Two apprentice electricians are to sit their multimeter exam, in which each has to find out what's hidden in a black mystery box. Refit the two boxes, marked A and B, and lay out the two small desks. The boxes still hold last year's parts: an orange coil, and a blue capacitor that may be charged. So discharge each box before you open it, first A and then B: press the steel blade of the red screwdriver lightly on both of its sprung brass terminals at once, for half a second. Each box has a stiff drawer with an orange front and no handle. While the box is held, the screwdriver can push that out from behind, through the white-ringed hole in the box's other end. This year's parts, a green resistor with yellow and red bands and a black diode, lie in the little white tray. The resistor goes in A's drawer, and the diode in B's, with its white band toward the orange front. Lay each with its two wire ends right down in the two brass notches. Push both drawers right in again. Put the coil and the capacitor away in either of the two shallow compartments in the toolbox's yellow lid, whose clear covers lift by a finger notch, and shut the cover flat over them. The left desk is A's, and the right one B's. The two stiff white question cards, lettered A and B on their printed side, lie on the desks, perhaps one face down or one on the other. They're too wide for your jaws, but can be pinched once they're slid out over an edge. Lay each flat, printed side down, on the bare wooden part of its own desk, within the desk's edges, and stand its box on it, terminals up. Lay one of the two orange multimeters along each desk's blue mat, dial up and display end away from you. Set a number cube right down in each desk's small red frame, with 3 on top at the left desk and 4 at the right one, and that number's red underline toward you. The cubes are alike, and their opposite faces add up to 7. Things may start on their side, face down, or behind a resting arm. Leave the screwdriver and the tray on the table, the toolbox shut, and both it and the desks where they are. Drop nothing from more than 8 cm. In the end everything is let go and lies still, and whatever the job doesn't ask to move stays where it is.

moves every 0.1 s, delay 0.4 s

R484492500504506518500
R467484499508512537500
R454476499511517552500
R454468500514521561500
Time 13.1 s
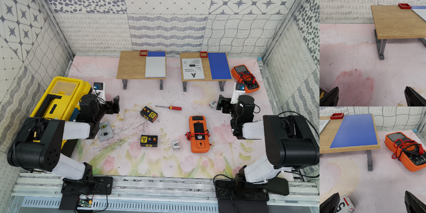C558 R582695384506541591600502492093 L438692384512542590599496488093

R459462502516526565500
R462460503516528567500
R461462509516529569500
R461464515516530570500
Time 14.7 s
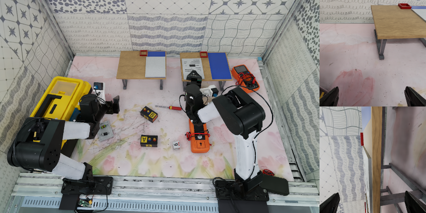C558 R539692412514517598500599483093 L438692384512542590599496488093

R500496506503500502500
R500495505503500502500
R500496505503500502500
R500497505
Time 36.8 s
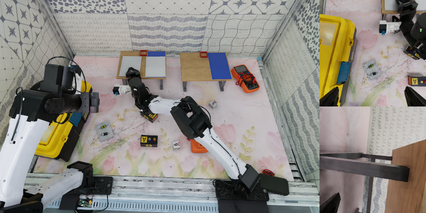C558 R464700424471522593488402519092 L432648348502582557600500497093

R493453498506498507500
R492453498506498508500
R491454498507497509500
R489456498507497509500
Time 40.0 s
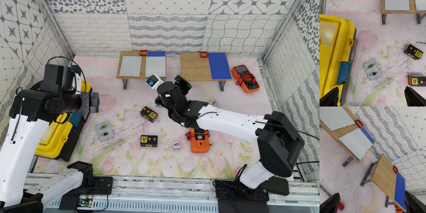C558 R518661375497542591571437531092 L432648348502582557600500497093

R584529453469522522500
R570530455471518519500
R556530458473514516500
R540529463475509513500
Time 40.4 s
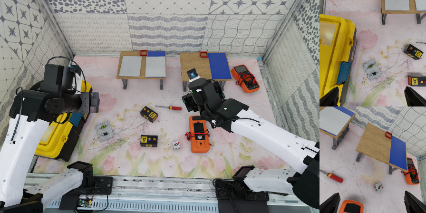C558 R550659363505561579595472515092 L432648348502582557600500497093

R532526468478506511500
R517521476483502507500
R505515483488499503500
R498510488492496501500
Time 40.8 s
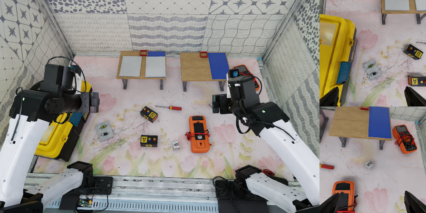C558 R570662354506574567600494499092 L432648348502582557600500497093

R499508491493497499500
R501507492494498498500
R502507493495498497500
R503507494495498497500
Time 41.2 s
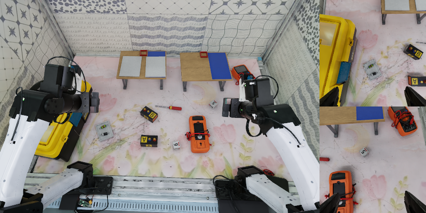C558 R572664351503579561600500496092 L432648348502582557600500497093

R502506496496499498500
R501504498
R500502500
hold
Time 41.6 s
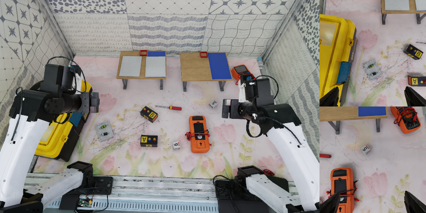C558 R572665349502581559600499498092 L432648348502582557600500497093

hold
hold
hold
hold
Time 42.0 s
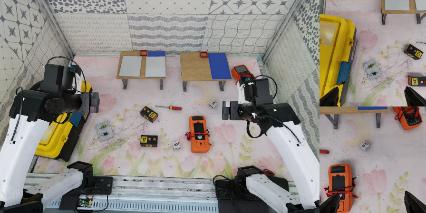C558 R572666348502582557600498498092 L432648348502582557600500497093

L506482507502502505500
L513463513504505509500
L525466527509510519500
L529483535512512527500
L536509544514514537500
L540516557519516543500
L541518562522517544500
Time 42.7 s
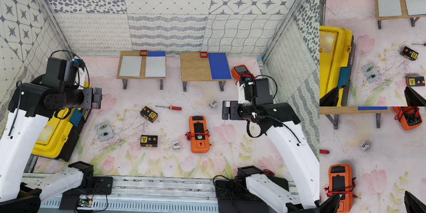C558 R572666348502582557600498498092 L439638353503579562599506487093

L541512564525517542500
L538503560526517538500
L539498556525517535500
L538497552524516533500
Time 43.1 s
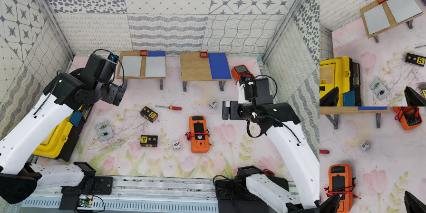C558 R572666348502582557600498498092 L456646365492570571584543467093

L538498549522516531500
L537501546521516530500
L537502545520515529500
L536511542519515528500
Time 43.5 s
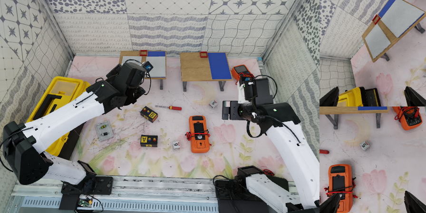C558 R572666348502582557600498498092 L471652381488549586555576464093

L534519540519515527500
L527539532516512522500
L522553525514511517500
L511558520511507509500
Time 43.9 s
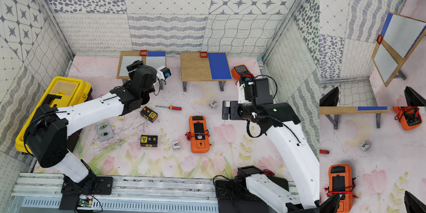C558 R572666349502582557600498498092 L485659395494530595519594472093

L504556519509504503500
L500534527508501498500
L499516536507501496500
L500504542507500495500
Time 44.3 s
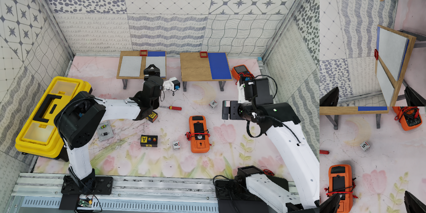C558 R572666349502582557600498498092 L492678401499523597498597477093

L500502543507501495500
L501512530504501497500
L500523519
L500519509
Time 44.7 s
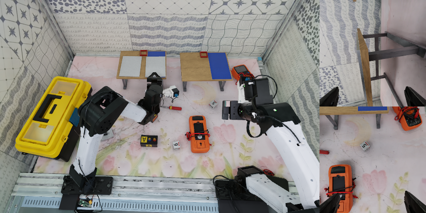C558 R572666349502582557600498498092 L492690411500519598497598481093

L500510505
L500501503
L500498503502501498500
L500500502
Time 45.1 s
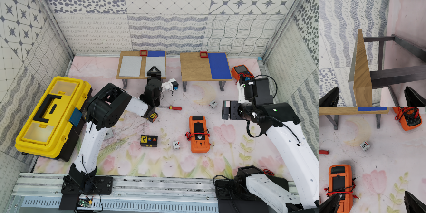C558 R572666349502582557600498498092 L492695419499518598498598482093

L500503501
L499504501
L499503501
hold
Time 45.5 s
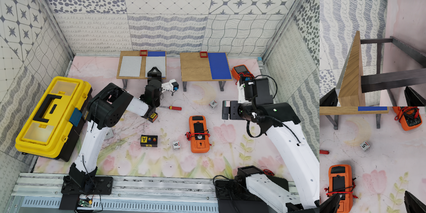C558 R572666349502582557600498498092 L493694419501516599500599484093

hold
hold
hold
hold
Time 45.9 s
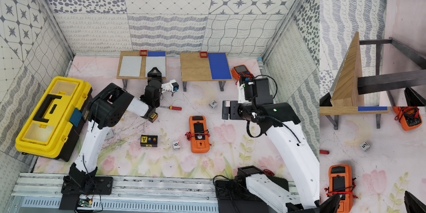C558 R572666349502582557600498498092 L493695419502516599500599484093

L503500500
L508500501
L510501502
L509504502
L506507499
L504508497
L504507496
L504506496
